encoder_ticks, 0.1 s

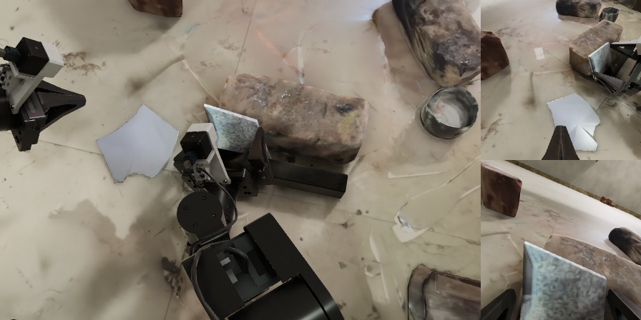R joints 44 123 38 78 39 -16, 391 25 70, 99 7 -11, 11 -93 35, 91. L joints 28 91 60 -36 57 62, 356 242 150, 57 -64 -51, -74 -67 2, 0. Camera 97 -65 755, 35 9 -93, 25 -97 0
2554,3448,2479,2933,2497,1868,91,2366,3084,2732,1639,2702,2757,0

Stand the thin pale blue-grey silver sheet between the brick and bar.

2563,3431,2477,2932,2506,1869,92,2338,3034,2665,1763,2640,2540,0
